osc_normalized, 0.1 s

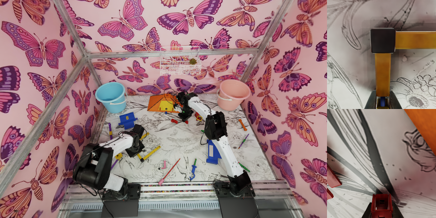R 460 -89 20, 1 1 -100, 66 -75 0, 19. L 221 252 18, 11 9 -99, 62 -78 0, 14. Camera -118 65 872, 63 0 -78, -2 -100 -2

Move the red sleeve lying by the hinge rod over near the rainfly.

[0.000, 0.001, -0.002, 0.000, 0.000, 0.000, 0.68, 0.000, 0.000, 0.000, 0.000, 0.000, 0.000, 1.00]
